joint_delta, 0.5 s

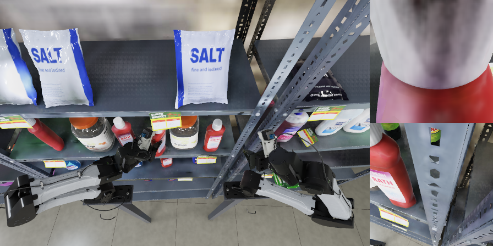R joints 62 9 52 -84 33 27, 109 -301 607, 77 30 -56, 35 -94 -2, 83. L joints -61 43 16 5 -22 -8, 193 90 533, 74 -57 -35, -61 -79 -1, 45. Camera -189 -9 1302, 52 -3 -86, -4 -100 2

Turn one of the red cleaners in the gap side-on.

R500500500500500500499 L362641602479162308455
